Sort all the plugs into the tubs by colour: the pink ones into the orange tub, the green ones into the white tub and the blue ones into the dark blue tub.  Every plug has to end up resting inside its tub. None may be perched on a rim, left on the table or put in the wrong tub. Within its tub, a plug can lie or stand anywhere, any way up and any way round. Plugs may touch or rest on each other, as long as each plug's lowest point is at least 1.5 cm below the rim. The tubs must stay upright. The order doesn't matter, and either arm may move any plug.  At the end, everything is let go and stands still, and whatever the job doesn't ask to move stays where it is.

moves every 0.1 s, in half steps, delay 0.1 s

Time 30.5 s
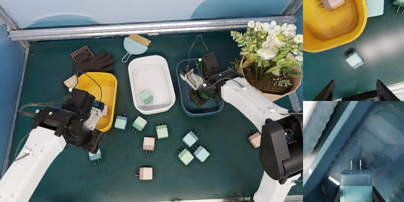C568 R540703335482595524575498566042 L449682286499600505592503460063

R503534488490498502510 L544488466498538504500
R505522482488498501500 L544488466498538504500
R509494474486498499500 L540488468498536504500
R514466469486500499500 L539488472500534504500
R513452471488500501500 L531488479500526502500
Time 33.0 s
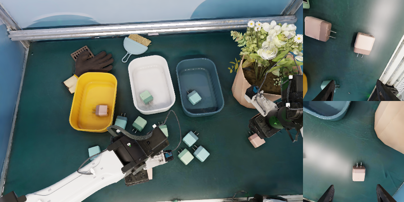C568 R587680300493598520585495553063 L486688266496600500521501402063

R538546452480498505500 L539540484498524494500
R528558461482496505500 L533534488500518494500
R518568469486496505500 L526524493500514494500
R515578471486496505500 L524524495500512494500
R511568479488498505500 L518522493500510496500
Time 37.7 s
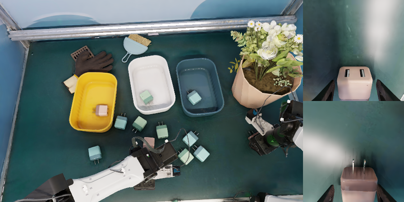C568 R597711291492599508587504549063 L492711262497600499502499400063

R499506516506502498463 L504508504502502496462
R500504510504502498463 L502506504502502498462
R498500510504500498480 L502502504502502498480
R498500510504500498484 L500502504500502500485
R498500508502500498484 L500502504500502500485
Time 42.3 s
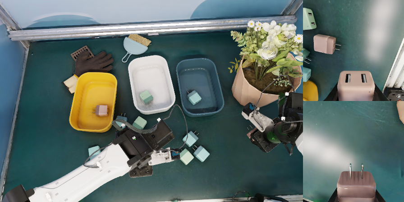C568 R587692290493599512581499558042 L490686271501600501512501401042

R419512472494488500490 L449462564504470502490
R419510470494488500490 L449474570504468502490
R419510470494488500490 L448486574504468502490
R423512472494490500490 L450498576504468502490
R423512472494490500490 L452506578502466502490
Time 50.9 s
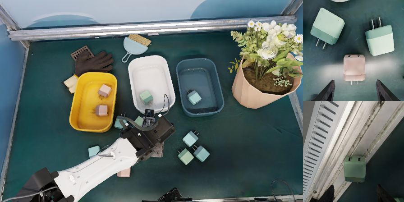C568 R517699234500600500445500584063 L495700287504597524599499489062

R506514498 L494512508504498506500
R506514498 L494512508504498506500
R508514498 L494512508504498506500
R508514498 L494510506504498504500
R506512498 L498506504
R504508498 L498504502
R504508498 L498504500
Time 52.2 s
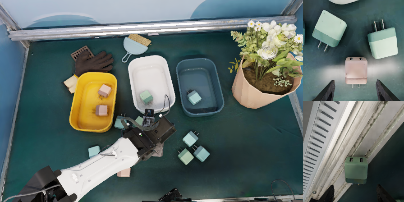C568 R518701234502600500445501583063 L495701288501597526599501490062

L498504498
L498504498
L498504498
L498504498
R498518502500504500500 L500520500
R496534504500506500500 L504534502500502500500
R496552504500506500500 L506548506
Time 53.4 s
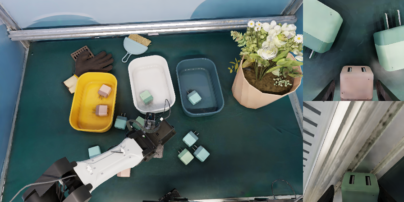C568 R519712233504600500445502584063 L495711289500597525599502490062

R494508504500504504462 L504508506502504498463
R496508504500504502462 L500506504500504500463
R500506500498504502480 L500502502500502500480
R504506498498504498484 L500502502500502500485
R506506498496504498484 L500502502500502500485
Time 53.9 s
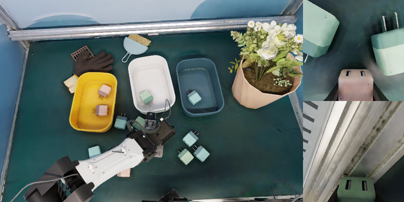C568 R517713234501600501445500584042 L496712289502597526599501490041

R506506500496504498484 L498502502500502500485
R506494500 L498490502
R506482498 L498480502
R504454498 L498452498
R502426498 L498426498
R498400498 L500402494
R496390498498504504490 L502388492
R506412496 L498404490
R514434497496504498490 L495428488
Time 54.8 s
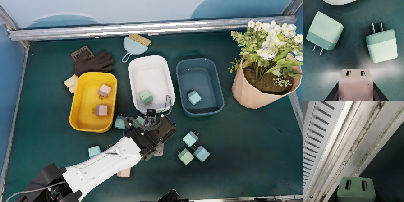C568 R515700234500600501445499584042 L496701289502596526599501489041

R518460499496506496490 L490456490
R512472499498506498490 L492470494
R502476498 L498472498
R496476500498504504490 L502470502
R494476500498504506490 L504470504
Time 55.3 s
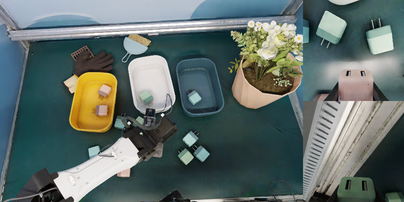C568 R518697234504600501446501584042 L495698287500597525599503489041

R494478500498504506490 L504470504504500496490
R494478500498504506490 L506470504504500496490
R494478500498504506490 L506468504504500494490
R494478500498504506490 L506470504504500494490
R494478500498504506490 L506470506504500494490
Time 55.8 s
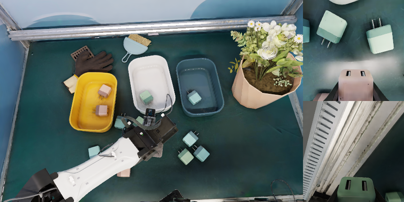C568 R518697234504600501446501584042 L495698287500597524599503489041

R494478500498504506490 L506470504504500494490
R494480500498504506490 L506472504504500494490
R494486498 L506472504504500494490
R498494498 L506470504504500494490
L506470504504500494490
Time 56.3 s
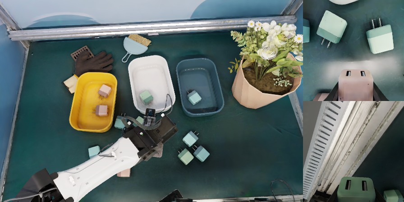C568 R517694234501600501446500584042 L495698287500597524599503489041

L506470504504500494490
L506472504504500494490
L506472504504500494490
L504474504504500494490
L504476504
L504476504
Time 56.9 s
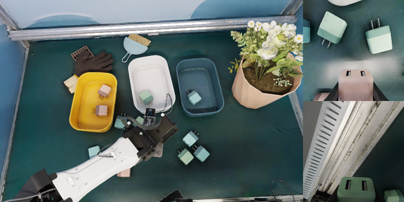C568 R517694234501600500447501585042 L495697287500597525599503489041

L504478504
L504478504
L504478504
L504478504
R497488512 L494464510502498496490
R497474526502504502490 L483454513500498498490
R493450558504508504490 L453440522494498500490
R492436582504510506490 L420434532488496501490
R493446594506510506490 L404450533484496503490
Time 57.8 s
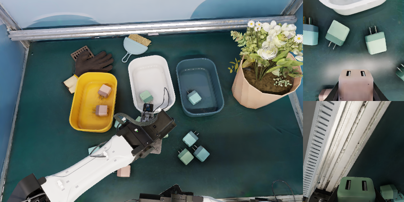C568 R515689239499600500452499588042 L492689290501597526600501491041

R498468592506506504490 L407470526482500505490
R502490582506502500490 L417490514480504505490
R500500582506502500490 L421500514478506505490
R492506586506504502490 L421500518480506503490
R490512588506504502490 L425502522482504501490
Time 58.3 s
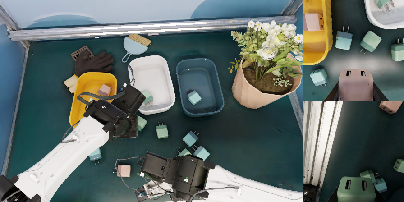C568 R514681258493600503462495592042 L474683298498598518600503497041

R486514589506504502490 L425508522480504501490
R480512591506504506490 L425512524480504503490
R478510591506504508490 L427516524478506503490
R478510591506504508490 L427522522478506503490
R476512589506504508490 L427524522478506501490
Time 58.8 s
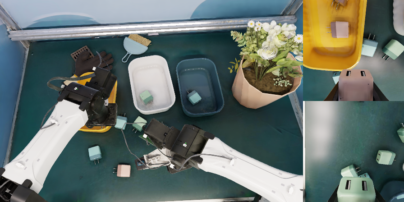C568 R513681275491599506471491595042 L457681305495599511600505500041

R474512587506504508490 L427526522478504501490
R476514589504506508490 L433542521478504501490
R476512591504506510490 L441558517480504501490
R476514591504506510490 L447570513480504499490
R476514591504506510490 L457580514484504499490
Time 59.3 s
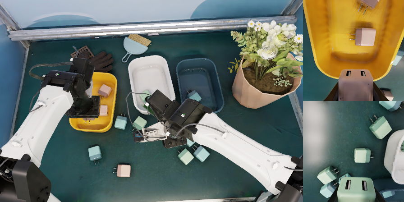C568 R510681293486599510479488597042 L443686310493600502600507501041

R476514591504506510490 L465590512488504497490
R476514589502506510490 L473596511490504498490
R478516591502508510490 L484592505492504498490
R478516591502508510490 L492582506
R480518587502508510490 L496574502
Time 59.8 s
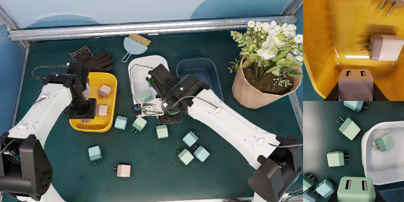C568 R507681312480597513489484598042 L437699312492600497600508501041

R482520587500508508490 L496560500
R482520585500508508490 L496552500
R482522585498508508490 L496546498
R486528581496508508490 L496540494494500498514
R486534581496508508490 L494536490492500498513
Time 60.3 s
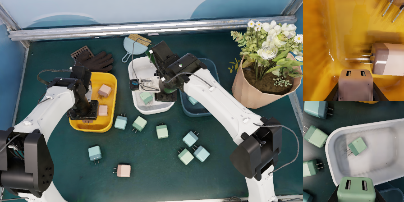C568 R504680331474595518498481598042 L437705314493600499600507500042

R489538568496508506490 L495532488492500498510
R491560556494506504490 L495522488490500498500
R492580548494506504490 L495512486490500498500
R492580538494504504490 L495510486490500498500
R491592530496504504490 L495488486490500498500
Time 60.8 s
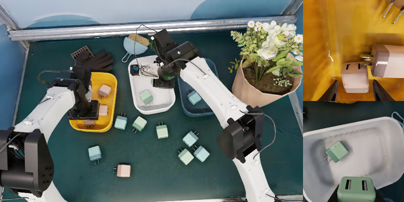C568 R503686343472594519504482598042 L437705314493600499600507500053

R489596525 L494466490492500498500
R487596519 L496456490492500498500
R489594517 L491438488494500498500
R487586517 L487424481494500498500
R489580515 L485424479
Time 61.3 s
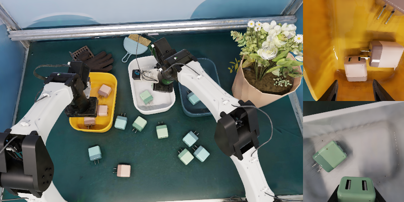C568 R503699345472594517505483598042 L437698315493600498600507500053

R491570514 L469424474498500498511
R493562512 L456432468498500498511
R494554510 L456448468496502498506
R496548506498500502514 L443460471500502498500
R498544504498500500512 L433474471504504496500
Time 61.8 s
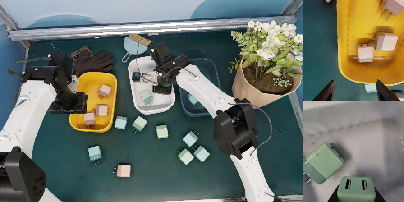C568 R502705347470594519506482598043 L430684313493600502600507502063

R500544502498500500509 L433484471504504496500
R500532500 L427496470506506496500
R502522498498500500500 L429506477510508494500
R502516500 L445512481508508494500
R498488496502502504500 L452510490508508494500
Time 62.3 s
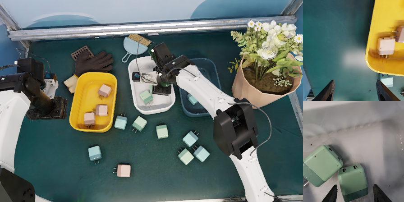C568 R501705347470593520506481598054 L415680307492600506600508504063

R494458492504502504500 L462508496510510494500
R492452492504502506500 L472508497508510494500
R483428485508502508500 L478508495508508494500
R475414479508504508500 L488506499506506494500
R471412475508504508500 L492508500506506492500
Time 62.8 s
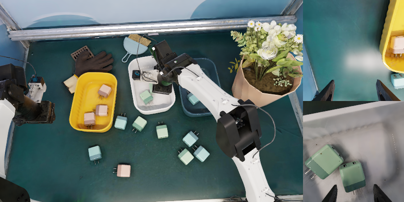C568 R502699346469593521508480598054 L407680305492599510600508502063

R458420460506506506525 L496510500504504492500
R450428452506506506525 L500510500502504494500
R452436452504508506514 L504508500502504494500
R450448448504510506500 L506508500502504494500
R449456445502512504500 L506508500502502494500
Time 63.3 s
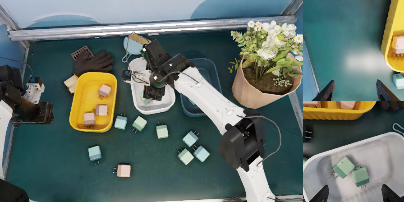C568 R493686337465591523511479597078 L406680305493599511600507501063

R450466448502514504500 L506508500502502494500
R447482441498514502500 L506508500502502494500
R445490441498514502500 L506508500502502494500
R451494446498514500500 L506508500502502494500
R450506448496514500500 L506508500502502494500
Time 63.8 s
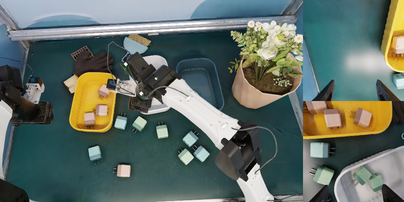C568 R482683325466591522516482597079 L406680305493599511600507501063

R450520452496516498500 L504506500
R452530458494514496500 L502504502
R460556464494514492500
R467578472492512490500
R479590479491510486500
